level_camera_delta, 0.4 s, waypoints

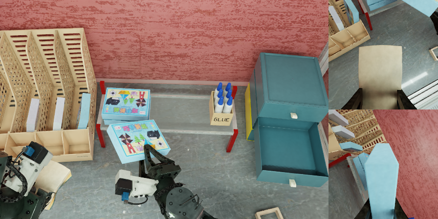R -29 691 358, -45 -1 89, 40 -89 19, 25. L -244 638 237, 25 82 52, 89 1 -45, 47. Camera 925, 2 82 58, 100 -2 0

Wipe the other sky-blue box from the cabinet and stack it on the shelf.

R446513552511545441475 L502503498498503500459
